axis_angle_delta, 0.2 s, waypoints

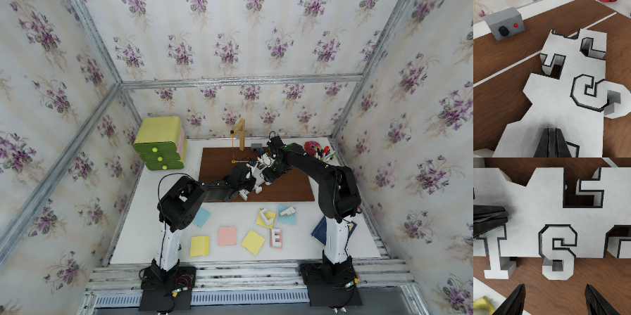R 407 -129 80, 20 16 -97, 61 -79 -1, 57. L 424 -39 54, 65 -49 -57, -60 -80 0, 6. Camera -124 35 866, 64 0 -77, -2 -100 -2

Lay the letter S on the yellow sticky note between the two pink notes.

right position: 0.6 0.2 -2.0; rotation: -0.73 -0.58 -0.36 0.4; gripper: 5.8
left position: 0.0 0.0 0.0; gripper: 0.6
